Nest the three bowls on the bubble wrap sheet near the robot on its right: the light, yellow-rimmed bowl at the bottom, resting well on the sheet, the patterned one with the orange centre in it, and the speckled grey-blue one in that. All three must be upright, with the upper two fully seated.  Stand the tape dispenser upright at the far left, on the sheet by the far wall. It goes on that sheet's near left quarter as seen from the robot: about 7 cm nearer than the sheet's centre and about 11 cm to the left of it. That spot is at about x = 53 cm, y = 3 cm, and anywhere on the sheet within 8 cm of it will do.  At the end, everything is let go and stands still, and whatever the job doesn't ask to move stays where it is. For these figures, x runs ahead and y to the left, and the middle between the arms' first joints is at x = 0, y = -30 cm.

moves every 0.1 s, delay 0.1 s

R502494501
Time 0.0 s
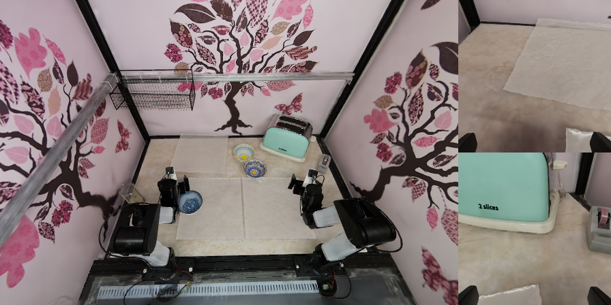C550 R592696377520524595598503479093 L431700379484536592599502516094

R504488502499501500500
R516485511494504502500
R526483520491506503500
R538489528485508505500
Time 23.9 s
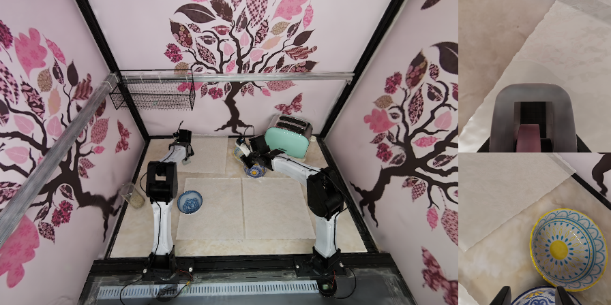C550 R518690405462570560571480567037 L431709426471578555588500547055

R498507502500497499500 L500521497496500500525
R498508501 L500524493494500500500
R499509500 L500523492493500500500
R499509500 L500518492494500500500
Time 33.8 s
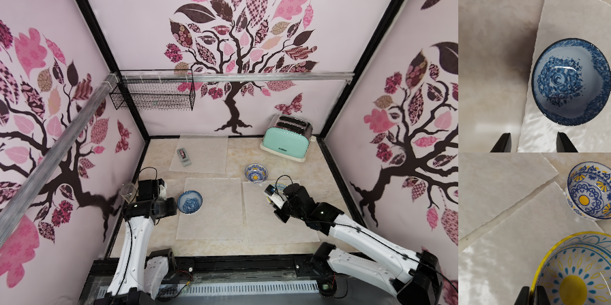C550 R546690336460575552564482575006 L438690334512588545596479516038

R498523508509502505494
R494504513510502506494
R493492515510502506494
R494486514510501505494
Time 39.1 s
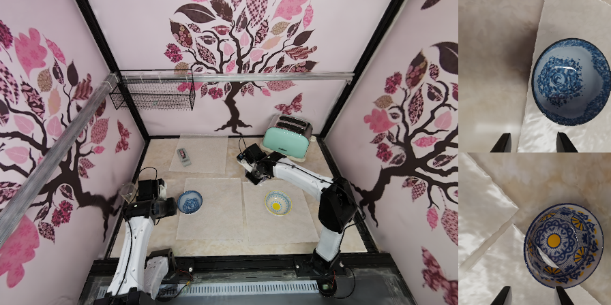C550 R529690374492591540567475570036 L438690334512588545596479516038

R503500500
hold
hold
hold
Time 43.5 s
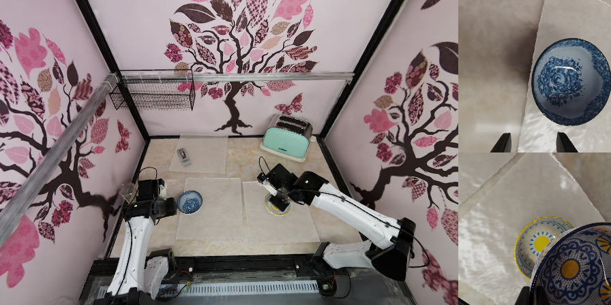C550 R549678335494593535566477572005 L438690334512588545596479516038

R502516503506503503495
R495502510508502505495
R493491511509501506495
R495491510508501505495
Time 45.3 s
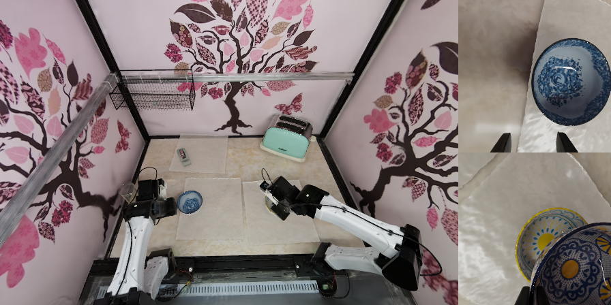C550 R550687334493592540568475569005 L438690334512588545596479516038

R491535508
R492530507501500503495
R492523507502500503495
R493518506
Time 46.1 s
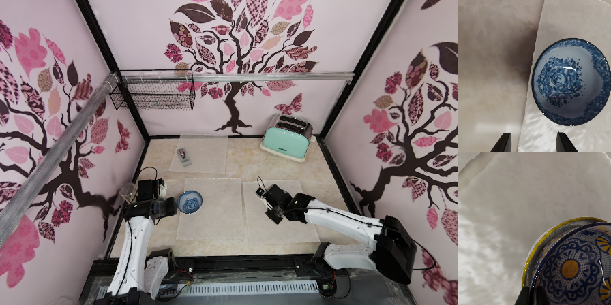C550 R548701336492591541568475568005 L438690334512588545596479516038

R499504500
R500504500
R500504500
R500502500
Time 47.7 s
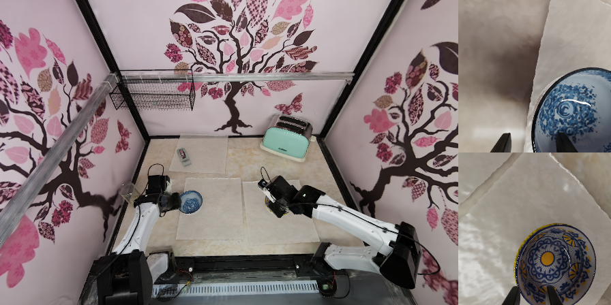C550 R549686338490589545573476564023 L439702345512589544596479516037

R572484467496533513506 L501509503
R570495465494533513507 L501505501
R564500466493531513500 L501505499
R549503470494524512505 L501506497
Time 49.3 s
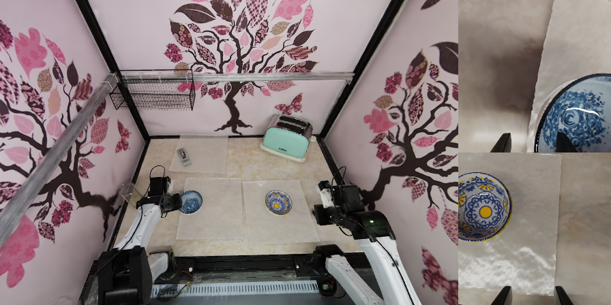C550 R586677324495587550599499511035 L439705346511588545597480516037

hold
hold
hold
hold
L500500499500500500462
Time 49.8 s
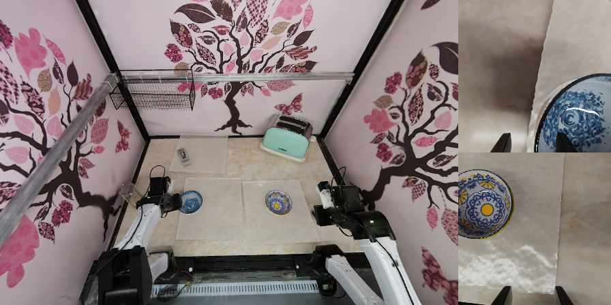C550 R586677323495587549599500511035 L439705346511588545597480516037

L500500499500500500462
L500500499500500500485
hold
hold
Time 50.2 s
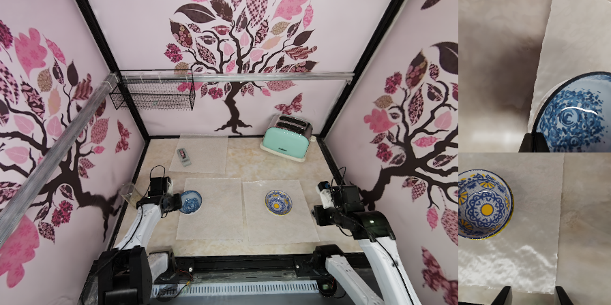C550 R586677323495587549599500511035 L439705346512588545596479516003

hold
L500485500
L500471500
L515449501500503500497
L531432505502507499497
L557436507503513498497
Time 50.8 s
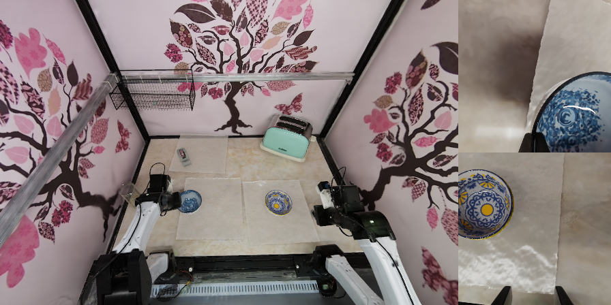C550 R586677323495587549599500511035 L442695347511589544597481513003

L572452504501516498497
L582475500498517498497
L583487503497516499497
L582489508499515499497
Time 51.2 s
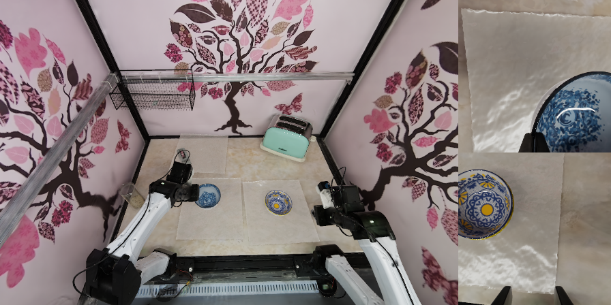C550 R586677323495587549599500511035 L465685347521589540598481491003

L584484513502514498497
L586481516504515496497
L589479518505516495497
L591480518505517494497
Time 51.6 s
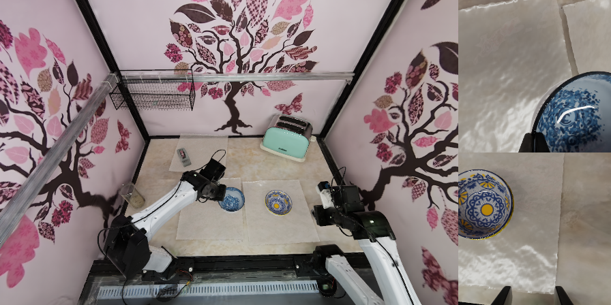C550 R586677323495587549599500511035 L492686347527591531594483470003

L593480517505518494497
L591481515504518494497
L589482513503519495497
L575484508502518496497
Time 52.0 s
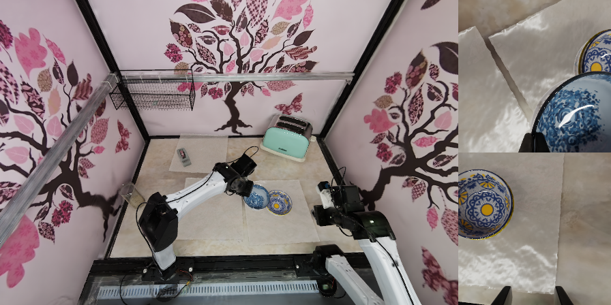C550 R586677323495587549599500511035 L521684351534590527586482453003

L562487504501516497497
L541489499500513498497
L529490498499510498497
L516491497499507498497
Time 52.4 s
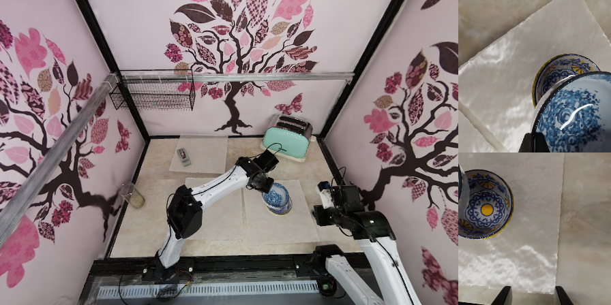C550 R586677323495587549599500511035 L541682353538589523578482440003

L510491498499505498497
L508492497499504497497
L509491498500504497497
L509491499500503496497
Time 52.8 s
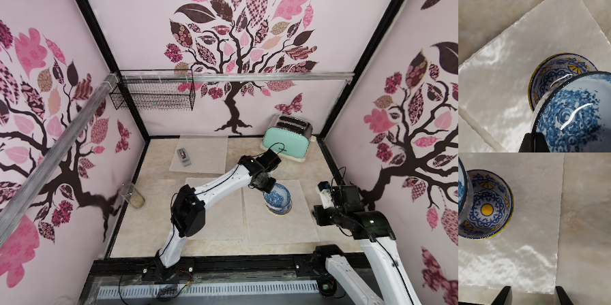C550 R586677323495587549599500511035 L541682353538590522578482439003

L509491499500503496497
L508492499500503496497
L506495499500502497497
L504498500
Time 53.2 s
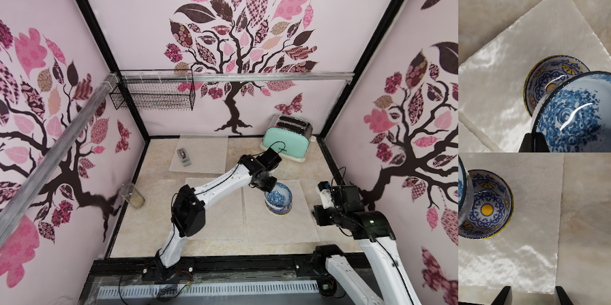C550 R586677323495587549599500511035 L542680353540589521576480438003

L503500501
L502499501
hold
L500499501
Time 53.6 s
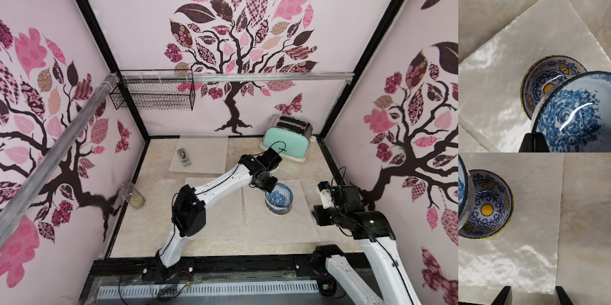C550 R586677323495587549599500511035 L543680353541589520575480437003

L501499501
hold
hold
hold
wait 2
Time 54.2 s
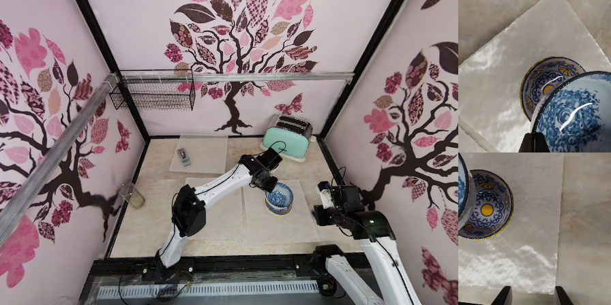C550 R586677323495587549599500511035 L543680353542589521575479437003

L505510505501500501497
L512520510
L514533511502500501497
L513541511
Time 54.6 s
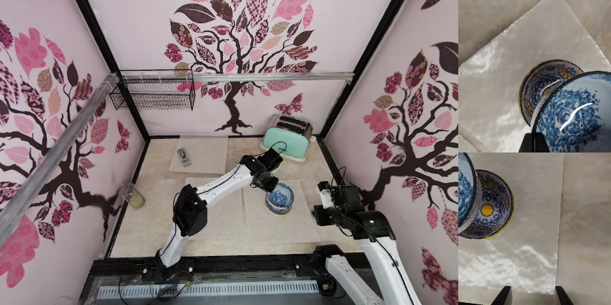C550 R586677323495587549599500511035 L545683354542588521575479437003

L506540508
L502537506
L500531506
L500526505
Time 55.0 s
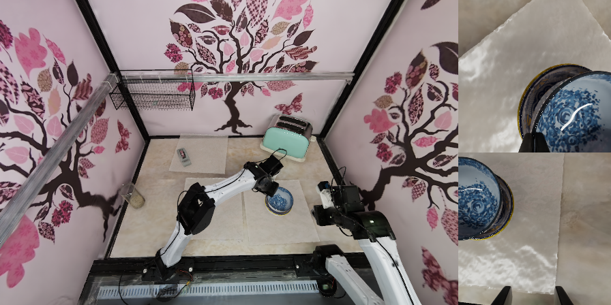C550 R586677323495587549599500511035 L548694355542589520574480436003

L500517505
L499512504
L498508503
L497509502
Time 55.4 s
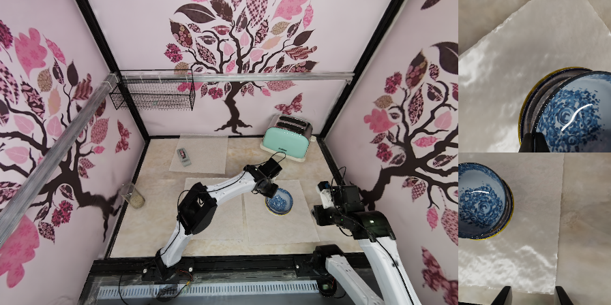C550 R586677323495587549599500511035 L549697356543588521574479436003

L495510501501499503497
L495510501500499503497
L495509501500499503497
L497505501
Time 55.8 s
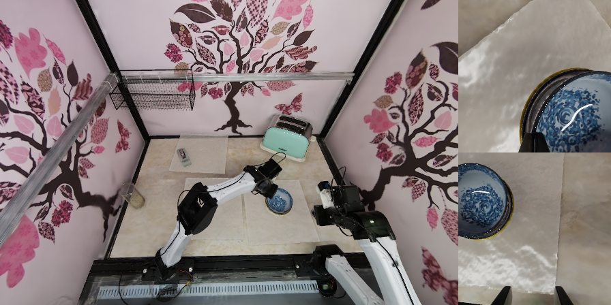C550 R586677323495587549599500511035 L548698356542588522574480436003

L498503500
L498502500
L499502499
L499502499
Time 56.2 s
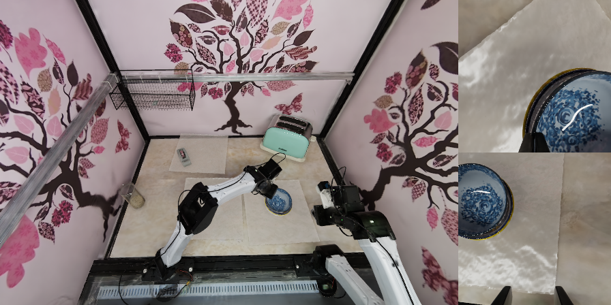C550 R586677323495587549599500511035 L548699356541588523575481436003

hold
L499501499500500500518
L499501500500500500518
L499500500500500500514
hold
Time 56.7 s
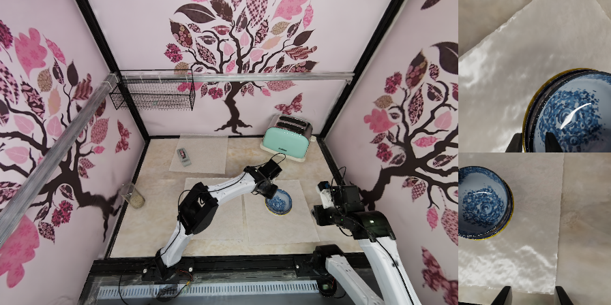C550 R586677323495587549599500511035 L548699356542588523575481436020

L498500499
L498501499
L498487499
L499474499
L498455498
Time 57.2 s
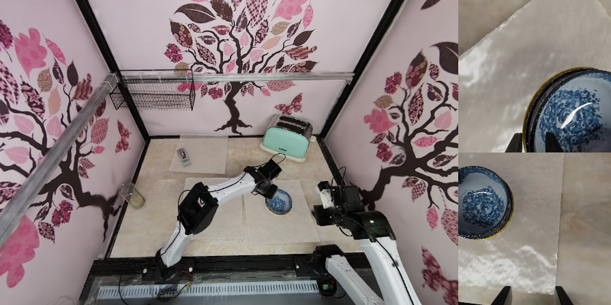C550 R586677323495587549599500511035 L548699356541588522575481437020

L497441497
L484442483500500501529
L470448469498500502529
L464458462498500503531
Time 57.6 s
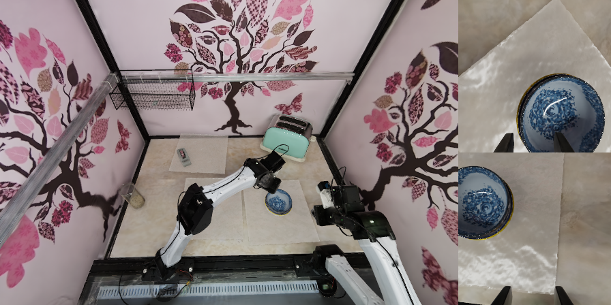C550 R586677323495587549599500511035 L548685355543587523575481436041

L466464462499499501517
L478478475499499501509
L487490487
L494497496
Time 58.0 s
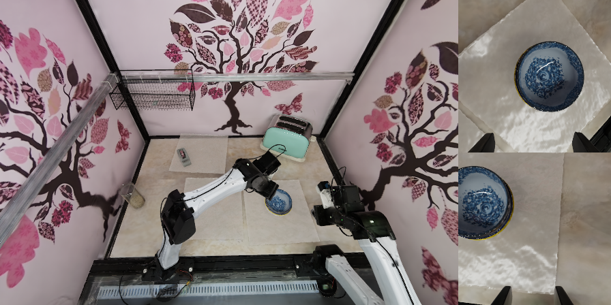C550 R586677323495587549599500511035 L540675345543588522573481435064

L495498498
L495498498
L496498498
L497497499
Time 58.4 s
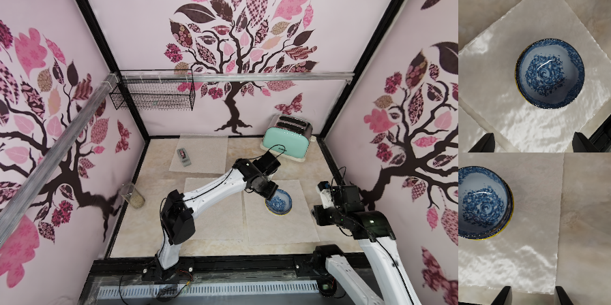C550 R586677323495587549599500511035 L539675345542588522574481436064

L498497499
L499496499
L500496500
L500495500
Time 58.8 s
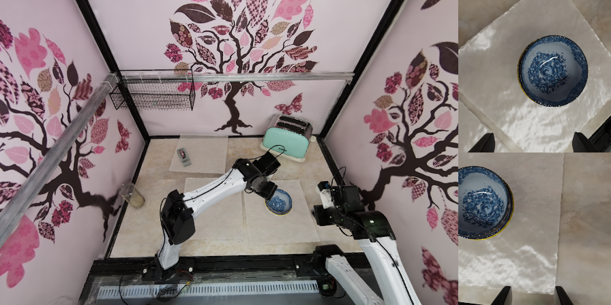C550 R586677323495587549599500511035 L538675345540589522575481437064

L501495500
L501495500
L501495500
L501496500
L501496501
L501497501
L501498501
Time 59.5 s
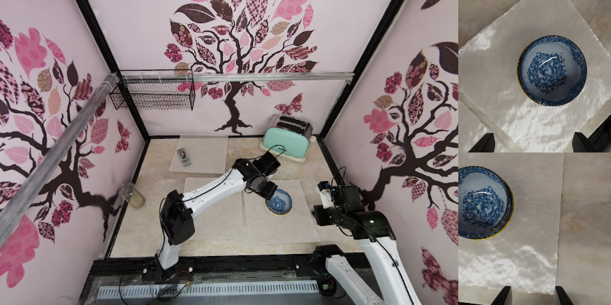C550 R586677323495587549599500511035 L538675345541589522575481437064

hold
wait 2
R495492505499499499500 L492492504501500500500
R490483511497498499500 L484485508502499501500
R476491527492494498500 L461486518505497503500
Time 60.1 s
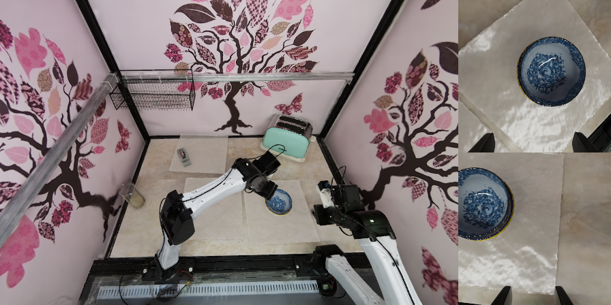C550 R585675324494587549599500512035 L538674345541589522575481437064

R465505539487493496500 L441491529507496505500
R458519547484492494500 L422500537508494508500
R456519552485492494500 L418508539508494510500
R456515555488492495500 L427512536508496510500
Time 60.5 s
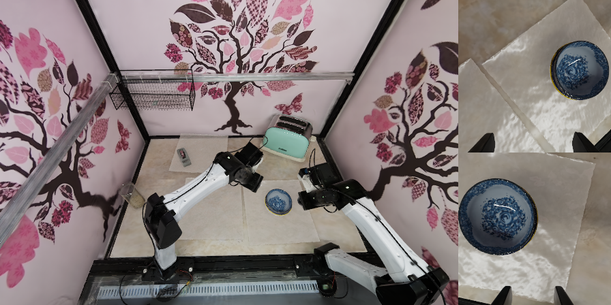C550 R572679339494596529597498526035 L517668354536587532581488442064

R455512554489491496500 L435512534508498509500
R454516551489490496500 L452510527506500507500
R455523546487488495500 L464508522505501506500
R458531538486488495500 L481508513503503504500
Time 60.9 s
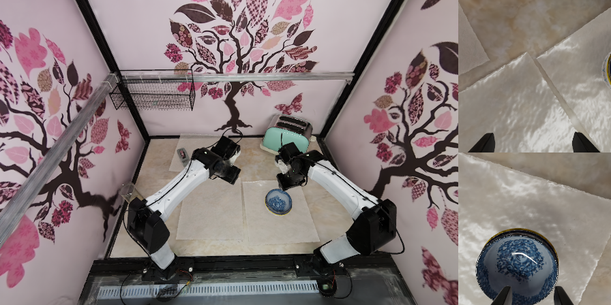C550 R559683358496598519594497533035 L500668363529587539584496446064

R463536532485487495500 L491510506502503503500
R470544521485489496500 L495510503501502502500
R475548513485490496500 L497509502
R483551503488492497500 L497508503
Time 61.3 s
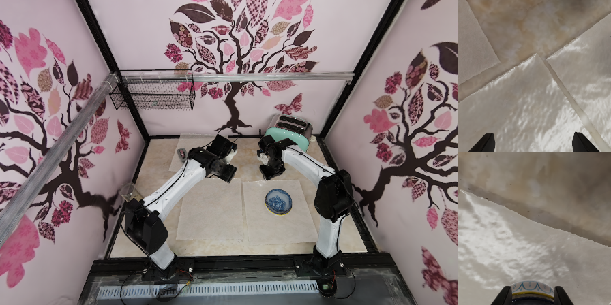C550 R547695374499600509591497542035 L497668364528587541583499445064

R487551499490493498500 L497508503
R492547494493495499500 L497508502
R495545491495496499500 L498505502
R497534488495496499500 L499503502
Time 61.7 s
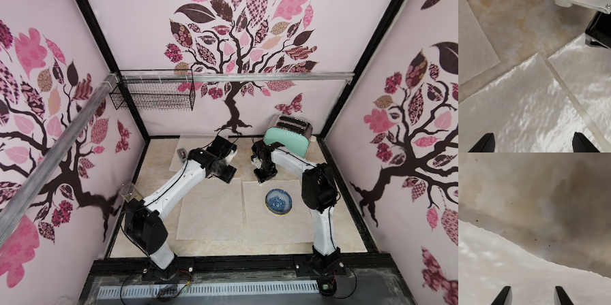C550 R543711377500600503589498546035 L496670365528587541583500444064

R497521488496497499500 L499502501
R497512490496497500500 L500502501
R498509488495497499500
R499509486494497499500
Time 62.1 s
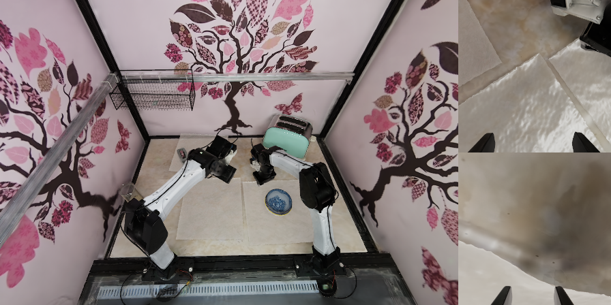C550 R543714378500600504589498546035 L496670365528587541583500444064

R500509485494497499500
R500509485494498498500
R501507488495499498500
R501504493497499499500
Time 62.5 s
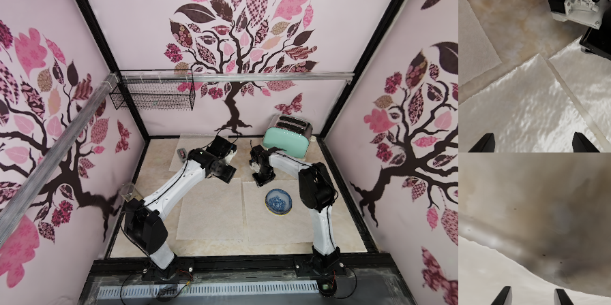C550 R542715375500600501588499548035 L496670365528587541583500444064

R502501496
R502500498
hold
R501498501
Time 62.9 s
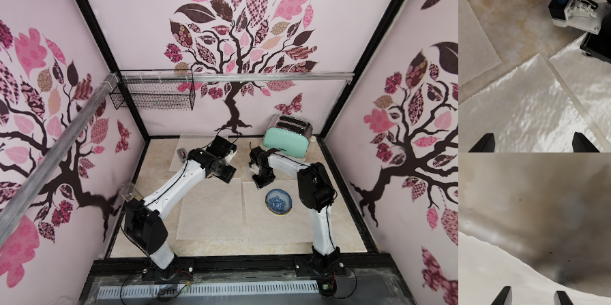C550 R542716374501600499587500549035 L496670365528587541583500444064

R501498501
R501498501
R501498502
R500498502
R500497502
R499497502
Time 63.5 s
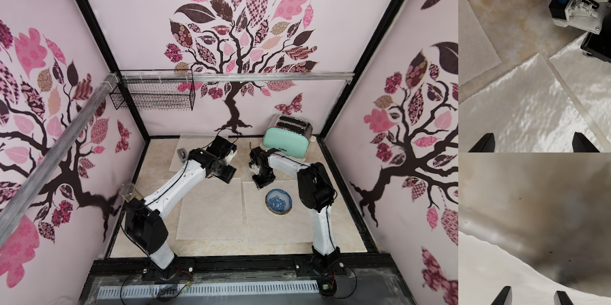C550 R542717374501600499587500549035 L496671365528587541583500444064

R500497502
R499498501
R499498501
R499498501
R500498502
R500498502
R500500501
R499503501
R499506501
R500509501
R500511500
R500510500
R500510501
